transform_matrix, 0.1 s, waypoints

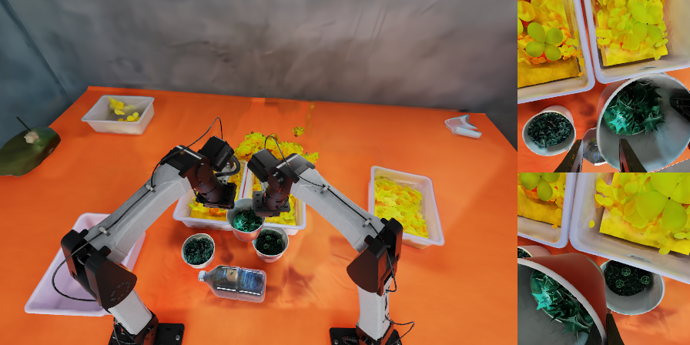R 299 -11 205, 11 20 -97, 17 -97 -18, 6. L 304 101 244, 20 -26 -94, -24 -95 21, 33. Camera -88 15 834, 66 -1 -75, 2 -100 3
right matrix: 0.978 0.175 0.113 0.299 0.150 -0.968 0.202 -0.011 0.144 -0.180 -0.973 0.205; gripper: 0.006
left matrix: 0.950 -0.241 0.199 0.304 -0.185 -0.947 -0.263 0.101 0.252 0.213 -0.944 0.244; gripper: 0.033

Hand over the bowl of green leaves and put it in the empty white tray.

right matrix: 0.978 0.176 0.113 0.299 0.151 -0.967 0.205 -0.011 0.145 -0.183 -0.972 0.205; gripper: 0.005
left matrix: 0.958 -0.230 0.170 0.303 -0.185 -0.952 -0.245 0.100 0.219 0.203 -0.954 0.219; gripper: 0.032
